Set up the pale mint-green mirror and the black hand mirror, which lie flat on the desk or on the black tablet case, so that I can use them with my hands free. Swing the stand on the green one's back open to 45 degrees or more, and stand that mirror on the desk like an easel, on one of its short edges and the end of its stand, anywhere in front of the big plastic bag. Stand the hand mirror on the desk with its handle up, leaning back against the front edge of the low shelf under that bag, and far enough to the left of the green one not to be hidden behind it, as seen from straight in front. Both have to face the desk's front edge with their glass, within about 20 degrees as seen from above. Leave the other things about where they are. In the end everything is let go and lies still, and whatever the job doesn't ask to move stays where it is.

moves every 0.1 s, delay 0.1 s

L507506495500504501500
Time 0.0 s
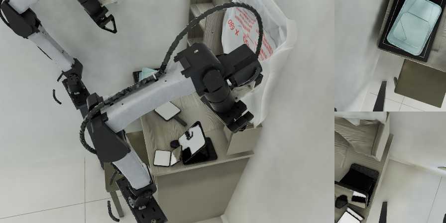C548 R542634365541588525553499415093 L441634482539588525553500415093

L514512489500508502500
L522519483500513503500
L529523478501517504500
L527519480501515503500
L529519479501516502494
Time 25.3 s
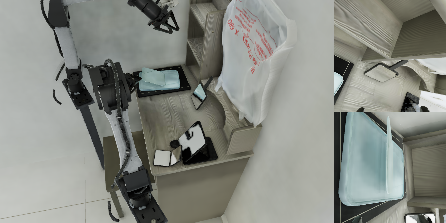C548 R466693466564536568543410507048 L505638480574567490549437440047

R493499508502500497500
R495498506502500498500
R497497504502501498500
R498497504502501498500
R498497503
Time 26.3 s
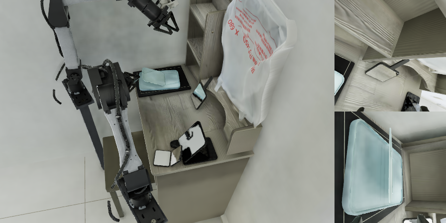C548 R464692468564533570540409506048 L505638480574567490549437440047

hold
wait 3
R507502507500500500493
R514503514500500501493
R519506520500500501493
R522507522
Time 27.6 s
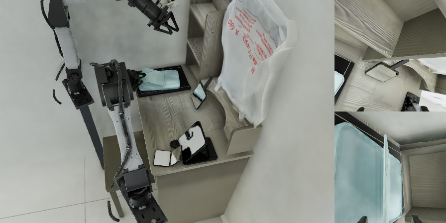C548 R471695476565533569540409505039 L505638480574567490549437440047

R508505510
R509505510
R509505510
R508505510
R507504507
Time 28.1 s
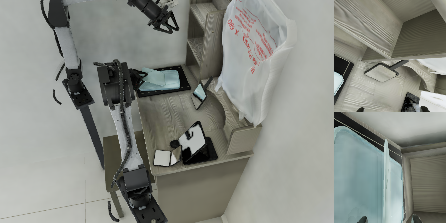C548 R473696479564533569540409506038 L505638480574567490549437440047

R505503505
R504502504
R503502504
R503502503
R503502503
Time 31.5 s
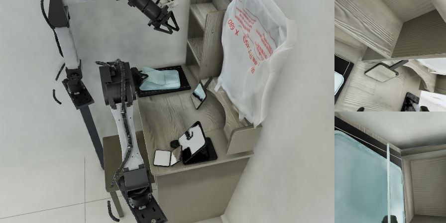C548 R474696481564533570542409505002 L505638480574567490549437440047

R506491498498499518499
R509487498498499522499
R510486498497498525499
R511488498497499526499
R511488497497499527499
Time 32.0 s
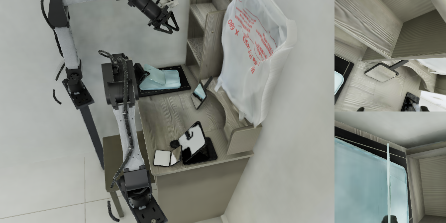C548 R477692482556546568558419506002 L505638480574567490549437440047

R510489496497499527499
R509490495497498526499
R507493495497498523499
R505495494497498521499
R502497494497499516499
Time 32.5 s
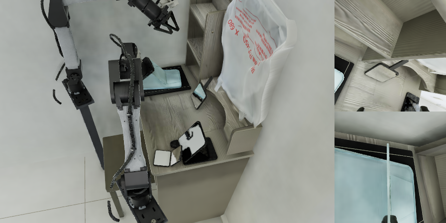C548 R482688483544559568576435507002 L505638480574567490549437440047

R499499493497499512499
R497501493498499508499
R496501493498498507499
R496500494498498507499
R496500494498498507499
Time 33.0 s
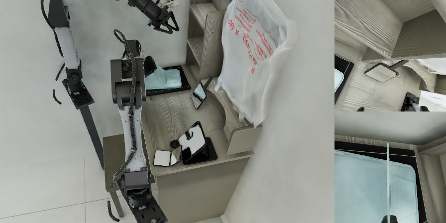C548 R483687483541561567579439506002 L505638480574567490549437440047

R496500494498498506499
R495501494498498504499
R494502495498498502499
R496503496
R498503498
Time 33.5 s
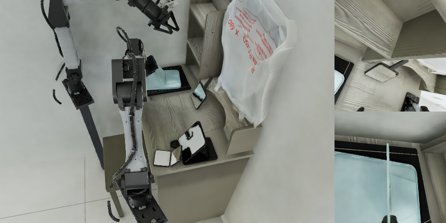C548 R483687482538564567583444507002 L505638480574567490549437440047

R499503498
R499503499
R499503499
R499503499
R499503499
R500503499
R500503499
R500503499
R499503499
R499503499
R500503499
R500491499
R500479499
R500470494496497495499
R500461488493495490499
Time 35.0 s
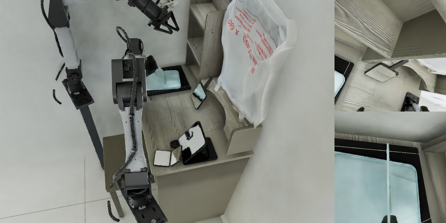C548 R482686480537566566582444510002 L505638480574567490549437440047

R502458484492493485499
R503456482492491482499
R505456483493490480499
R508455484494490478499
R511453485496490477499
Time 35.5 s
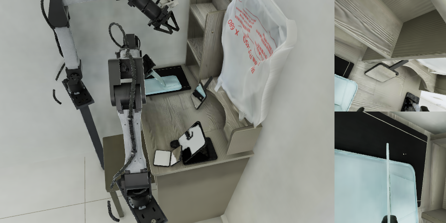C548 R480683470536575555569439538002 L505638480574567490549437440047

R513451486497490476499
R514449487498490476499
R515446489500491476499
R515444491501491476499
R516442493502491475499
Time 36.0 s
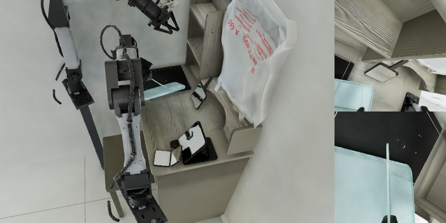C548 R480681457541580544546440566002 L505638480574567490549437440047

R516441495503491475499
R516441496504491475499
R516442497505491475499 L498502496498499503500
R516445498505491475499 L497504492496498505500
R515449500505492474499 L494508486493496510500
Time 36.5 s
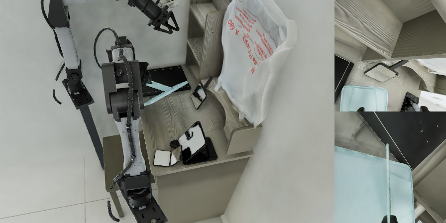C548 R481678447548579538518449584002 L506638480574567490550436441047

R515453501505492473499 L491512480490494514500
R514458503506492473499 L488515475488493518500
R514461503506493472499 L485518474487492520500
R513462506507494472499 L482521474486491522505
R512463509509494471499 L480522473486490523505
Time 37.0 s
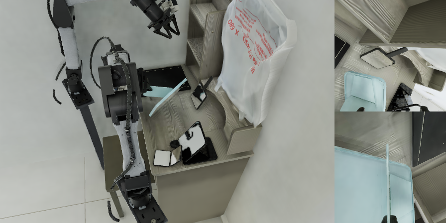C548 R482681439559574533491466594002 L505640472564576485563438453049

R511466510509494471499 L480522473486490524500
R511469510509494471499 L479521473486489524500
R511469511510494470499 L479521473486489525500
R510470512510494470499 L478521472485490525500
R508471512510495469499 L478519473486491524500
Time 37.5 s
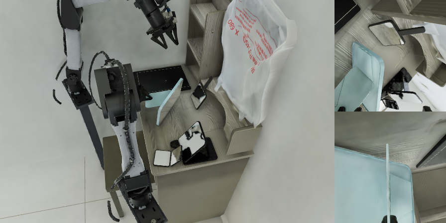C548 R482687433570563533468486594002 L502645462547586478581449471052

R507472512511496472499 L478518475487492522500
R507471514513498475499 L480514480489494518500
R507471514513499477499 L482510483491495515500
R507470515514499478499 L484508486493496512500
R506470515514500479499 L486507487494497510500
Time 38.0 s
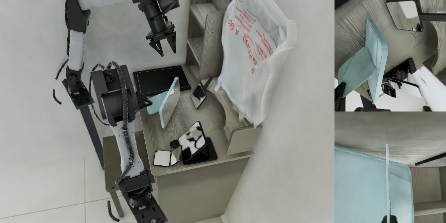C548 R482690430577553537457500590002 L499649457535589472590459483052

R505470514514500480499 L486508488495498510500
R504468517516501483499 L488507490496499509500
R504468515516501483499 L489507492497500508500
R504468514515501483499 L490505493497501507500
R504469513515501483499 L489505494498501506500
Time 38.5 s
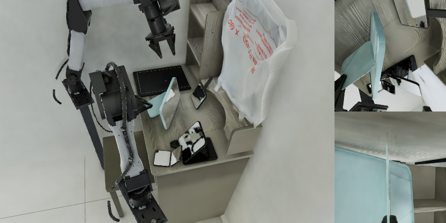C548 R482691428579547539452509588002 L498650455532590470592463486052

R504468515516502485499 L490504494498501505500
R504467517517503487499 L490505494498501505500
R504465518518503488499 L491505495498501505500
R504465518518503488499 L492504497499500504500
R504465518519503489499 L495504498499500503500
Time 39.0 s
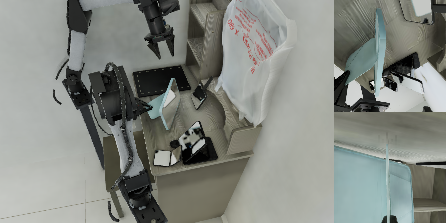C548 R482692427581545539451512586002 L496650454529590468593465486052

R503465518519503489499 L497503499
R503467516517503490499 L498503500
R503470513515503490499 L499502500
R503474510512503491499
R504479506509503492499
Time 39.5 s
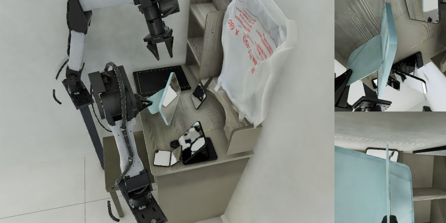C548 R482687431582537543452504588002 L495651453527591468593467487052

R504485502506502493499
R504490500503502495499
R503495499501501497499
R502498499
hold
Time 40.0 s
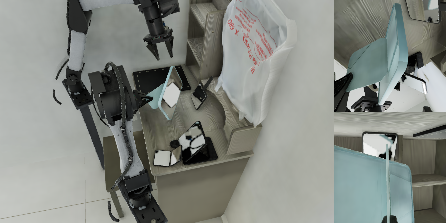C548 R483684432585530543454503589002 L495651453527591468593467487052

hold
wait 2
L503504499502503501496
L507508498503506501500
L512516496505511503489
L517522495506515503491
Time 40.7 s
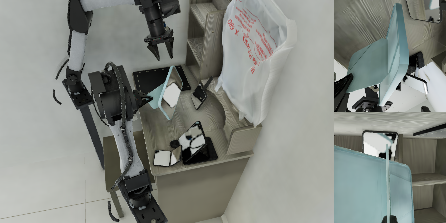C548 R483683432585530543454503589002 L497653452525591467593468483045

L516525495507516503492
L512525495506514502500
L507517497505511501500
L506512498504507499500
L506511499504505499500
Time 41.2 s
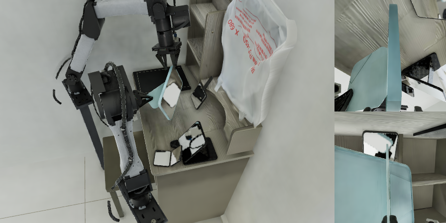C548 R483683432585530543454503589002 L501662449516593467591473469038

L507512499503503498500
L506512500503503499500
L505513501503502499500
L506510501503502498500
L506512500503502499500
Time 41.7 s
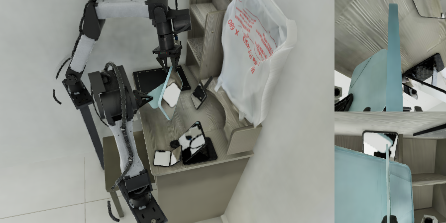C548 R483683432585530543454503589002 L501665448515593468591474468038

L506510499502502498500
L506509499502501498500
L505509501
L505504501
L504501502502501498500
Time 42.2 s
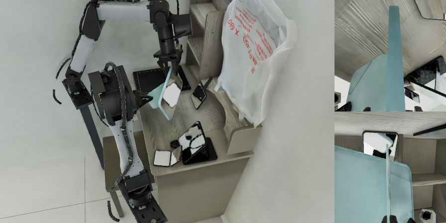C548 R483683432585530543454503589002 L502668448515594468591474467038

L503501502
L503501502
L503501502
L502501502
L502501501
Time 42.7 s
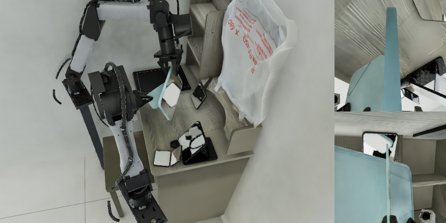C548 R483684432585530543454503589002 L502668448516594469591474467038

hold
L501500500501501500463
L501500500500501500463
L501500500500500500485
L502500500499499500492
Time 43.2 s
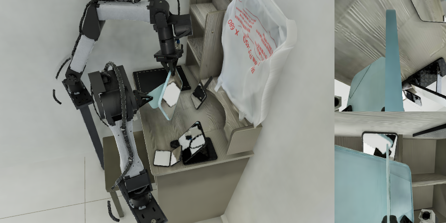C548 R483684432585530543454502589002 L502668448516594470590474465009

L502500500499499500492
L501500500499499500492
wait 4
R500500501501503499499
R499500503501505500499
R497500507503509501499
R496501510505512501499
R497501507505510500499
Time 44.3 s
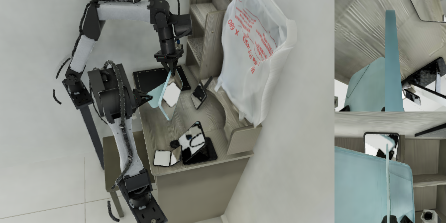C548 R482684434587531538461499592002 L502668449516594470590474465009

R499501503503509499499 L501499497
R500500501502509499499 L502499496
R499500504503511499499 L501499497
R500500502503508499499 L501499498
R501500501502507499499 L501499497
